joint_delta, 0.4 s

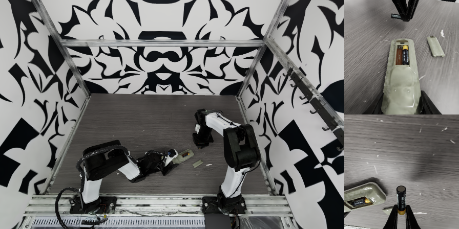R joints 14 105 71 -63 -5 8, 285 -219 51, -14 5 -99, 10 -99 -7, 10. L joints -59 115 33 55 1 1, 217 -74 12, 43 -77 -48, -88 -48 0, 50. Camera -135 -49 871, 62 -1 -78, 0 -100 1

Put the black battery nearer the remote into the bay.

R553470483511338990495 L500500500500500500489
